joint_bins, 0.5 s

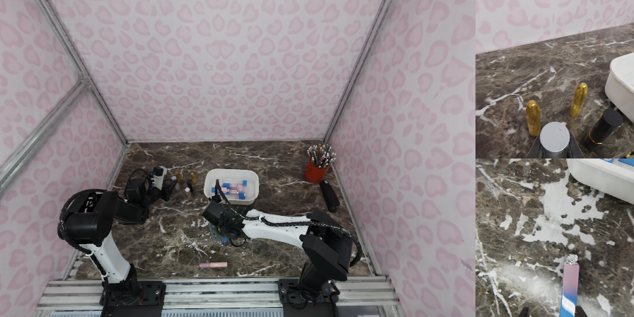R joints 61 92 59 -31 8 38, 200 9 81, 31 29 -91, 38 -91 -17, 38. L joints 1 105 31 53 33 7, 421 224 82, 80 -52 -30, -52 -85 9, 20. Camera -115 -56 885, 64 -1 -77, -1 -100 1

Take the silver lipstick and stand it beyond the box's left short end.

136 141 141 111 141 136 108 128 143 126 147 127 131 0
